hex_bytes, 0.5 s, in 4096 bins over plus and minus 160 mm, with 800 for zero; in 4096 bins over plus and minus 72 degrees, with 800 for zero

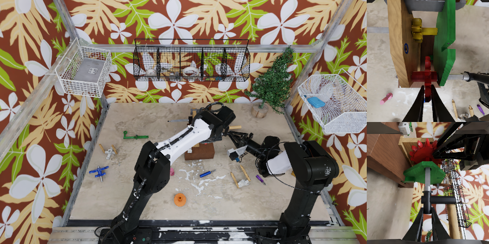R 231 735 541, -74 2 67, -1 -100 2, 15. L 106 713 513, -3 87 49, 100 -1 8, 9. Camera 874, 0 77 64, 100 0 0

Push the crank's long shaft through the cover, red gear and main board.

86C8018708018047FEFFF7FE8057F47FE7F97FEFFF
